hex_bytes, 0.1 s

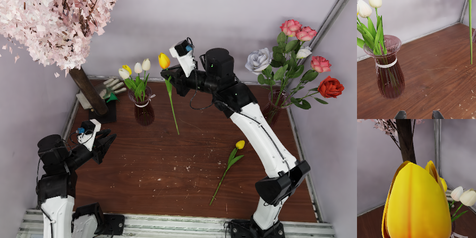R -33 510 486, -86 23 45, 48 13 87, 2. L -227 668 350, 60 26 76, 78 0 -62, 25. Camera 959, 1 85 53, 100 -1 0

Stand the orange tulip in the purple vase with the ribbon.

8707F285481C8677F5FFF800800800800800800B99
